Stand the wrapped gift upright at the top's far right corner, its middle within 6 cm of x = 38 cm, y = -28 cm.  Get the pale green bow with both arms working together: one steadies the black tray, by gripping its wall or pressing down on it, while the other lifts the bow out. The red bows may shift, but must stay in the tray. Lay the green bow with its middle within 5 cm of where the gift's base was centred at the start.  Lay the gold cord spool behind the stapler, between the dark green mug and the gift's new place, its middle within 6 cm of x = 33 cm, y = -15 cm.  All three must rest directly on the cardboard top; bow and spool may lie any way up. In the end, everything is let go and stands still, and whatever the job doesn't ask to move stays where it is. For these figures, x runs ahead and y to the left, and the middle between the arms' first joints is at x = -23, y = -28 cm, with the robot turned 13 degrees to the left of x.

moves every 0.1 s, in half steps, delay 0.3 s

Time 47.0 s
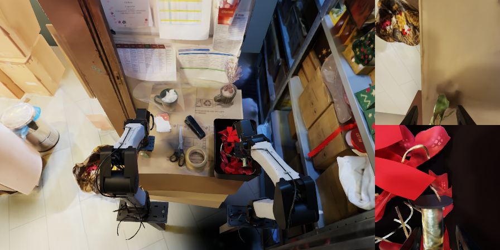C560 R569731347523593528597477497041 L450737353489599506599512494046

R501516518507500501500 L500418488505502493500
R500510509 L500432484502502492500
R499510507 L501454486500502496500
R498510505 L502460487500504496500
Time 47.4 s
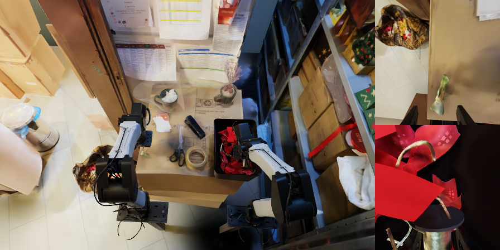C560 R569737349524592531597476497041 L450725354491599512600509496046

R498510505 L501460490
R499508503 L500456496504502495500
R499508503 L499456498507502496500
R498508501 L500460496507502496500
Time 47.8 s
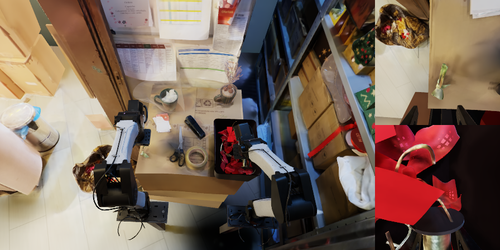C560 R569737349524592532597476497041 L450720353494599511600507495046

R497506502 L502462496505502497500
R497506499 L501462497505502497500
R497504499 L499464498506502499500
R497504499 L499470498506502499500
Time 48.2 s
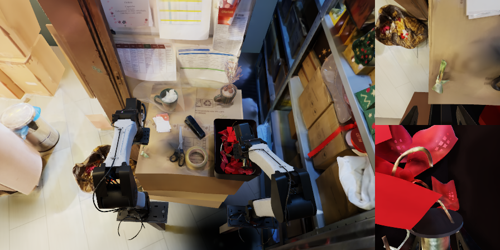C560 R570737350524592532597476496041 L450716352496599512600505495046

R497504499 L499474498506500499500
R497504499 L500478500
R496502498 L499478503506500499500
R496502498 L499478503506500499500
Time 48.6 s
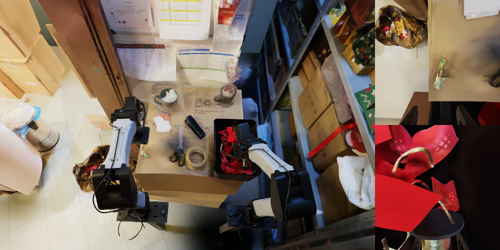C560 R570738350524592532597476496041 L450714352496599512600505495046

R496502498 L499478503506500499500
R498502497 L498482501
L500488500
R496502498
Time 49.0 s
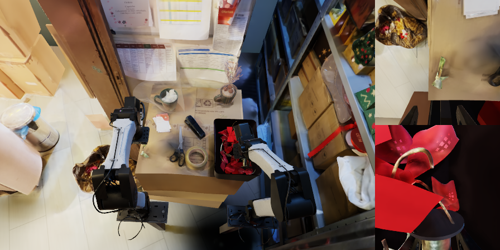C560 R570738350524592532597476496041 L450713352496599512600504495046

hold
hold
hold
hold
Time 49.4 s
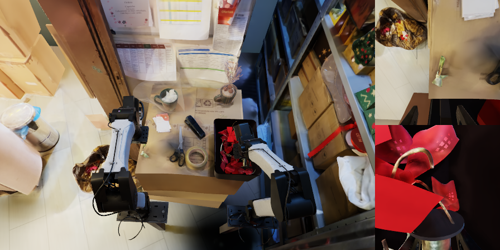C560 R570738350524592532597476496041 L450711352497599514600504495046

R499502498498500501494
R499502498498500501494
R498502497498500501487
R496502498498500501487
R496502498498500501487
R495502496497500502487
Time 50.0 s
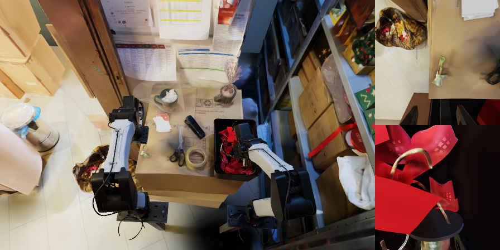C560 R570738350524591532597476496034 L450711352497599514600504495046

R495502496497500502494
R495502496497500502494
R495488496497500502494
R495474496497500502504
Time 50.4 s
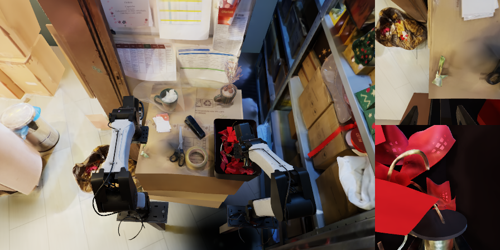C560 R570738350525591532597475495028 L450711352497599514600504495046

R494446497
R495418498
R497394502
R501378506507500496500
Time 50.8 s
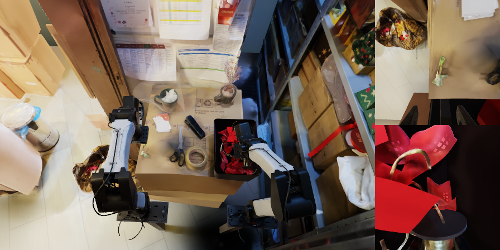C560 R570737350523592531597477496028 L450711352497599514600504495046

R502376503508500493500
R503382498505498493500
R497386502504496491500
R492388507504494491500
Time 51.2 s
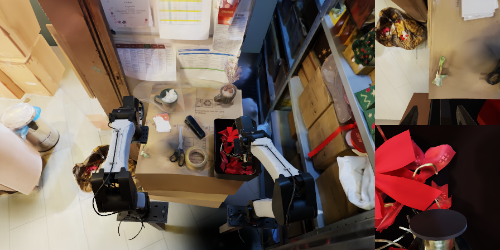C560 R567726351519594529598481498028 L450711352497599514600504495046

R483402526507494492500
R477422541506494490500
R473450554504494491500
R471464562507494492500
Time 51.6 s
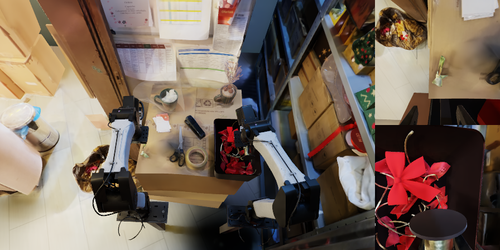C560 R564711354517593532598482501028 L450711352497599514600504495046

R470468568510496494500
R466466574513496495500
R461462582516496496500
R462462586519496496500
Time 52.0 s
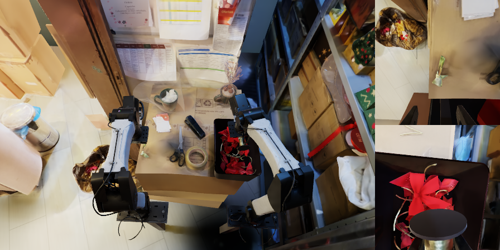C560 R558708362516594531598481507028 L450711352497599513600504495046

R462462586519496496500
R462462586519496496500
R460460587519496496500
R460462587519494496500
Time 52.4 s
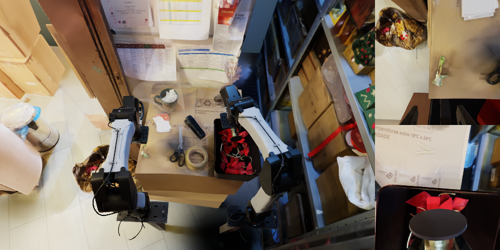C560 R550709374514594532598482511028 L450711352497599513600504495046

R461462584519494496500
R460464583517494497500
R460464583516494496500
R460466580516494496500
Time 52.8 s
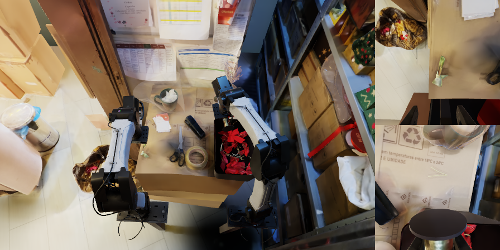C560 R542709386511593536598484513028 L450711352497599513600504495046

R462472575513494495500
R464480571512494493500
R465490568512494493500
R465502564512494493500
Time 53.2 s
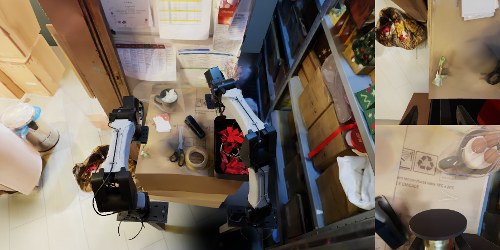C560 R534709400507591540598485516028 L450711352497599513600504495046

R468512557512494493500
R468518557512494493500
R472522555515496494500
R473524557516496496500
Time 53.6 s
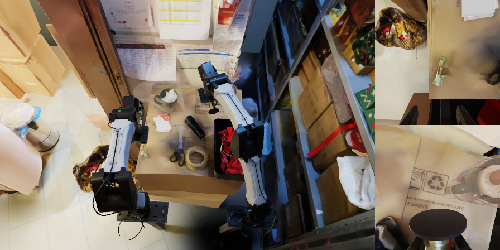C560 R527713411505590543597486519028 L450711352497599514600504495046

R476526551516498496500
R477522552519498496500
R484502541518500495500
R488496535518500495500
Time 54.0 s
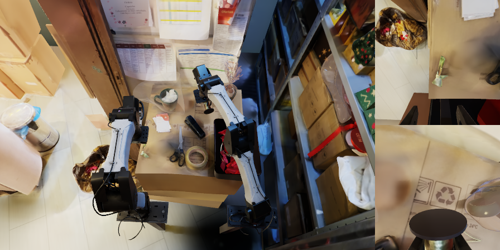C560 R523724418504591542596486522028 L450711352497599514600504495046

R491492533518502495500
R493494529518502495500
R498494524515502494500
R499502519512502493500
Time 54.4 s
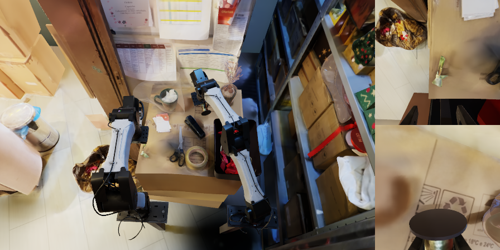C560 R520732421503590543596486523028 L450711352497599514600504495046

R499498519512502493500
R499496519512502493500
R499496519510502494500
R499498519509502492500
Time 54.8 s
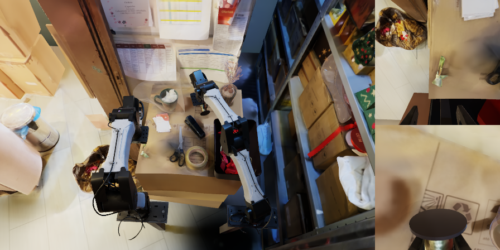C560 R519735423502590544596486523028 L450711352497599514600504495046

R500498516509502492500
R500504516509502492500
R500502516509504492500
R500500516509504492500
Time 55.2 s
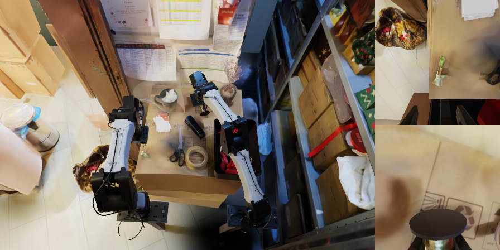C560 R519737423502589545596486523028 L450711352497599514600504495046

R501498513509504492500
R500496512508504493500
R500494512508502493500
R501492511508502493500
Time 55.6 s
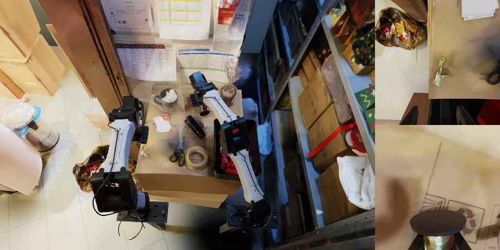C560 R519738424502589545596485523028 L450711352497599514600504495046

R500492509508502493500
R500490509507502496500
R500490509505502497500
R504490507
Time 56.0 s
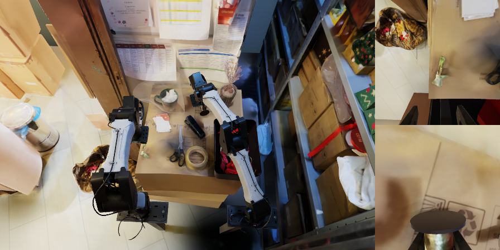C560 R519738424504589546596484523028 L450711352497599514600504495046

R503490505
R504490502
R503490501
R503490501
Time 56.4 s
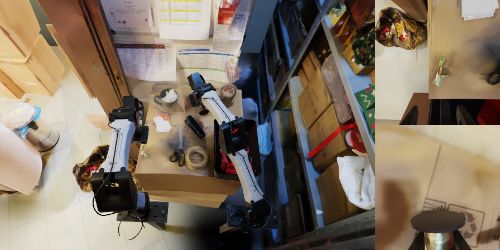C560 R519739425505588548596482522028 L450711352497599514600504495046

R503492501
R503494501
R503494501
R502496499
R503496498
R503496498
R503496498
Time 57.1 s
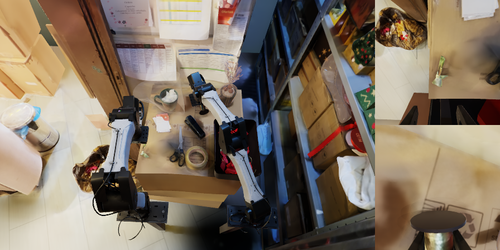C560 R519738425506587548596482522028 L450711352497599514600504495046

R502496499
R502496499
hold
R501496502
R501496502
R498496501
R500498500501500502523
R500498500500500500523
R501492497500500500514
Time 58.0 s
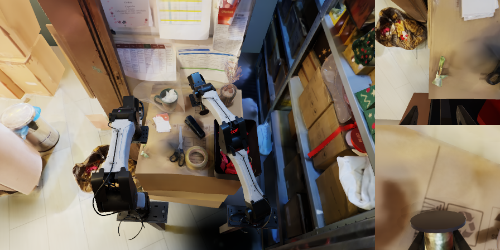C560 R519738425506588548596482522028 L450711352497599514600504495046

R499484494
R499464482
R498442471
R498420460
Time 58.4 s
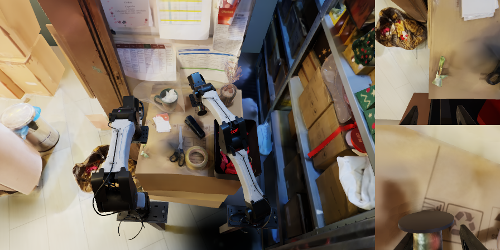C560 R519738425506588548596482522050 L450711352497599514600504495046

R493404456
R491406452
R490416450
R494428446
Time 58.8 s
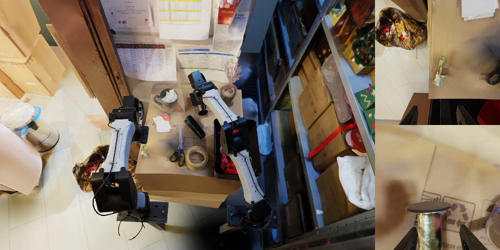C560 R520732422506588547596482521050 L450711352497599514600504495046

R495432443494500497500
R498450455
R498464471
R500476484
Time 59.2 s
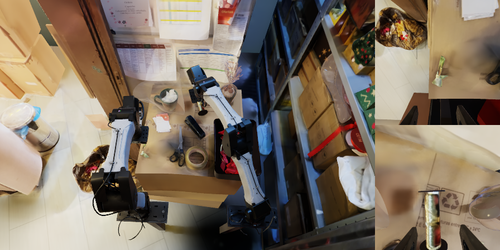C560 R518718417505587549596482521050 L450711352497599514600504495046

R499482489
R498482492
R497482495
R497484495
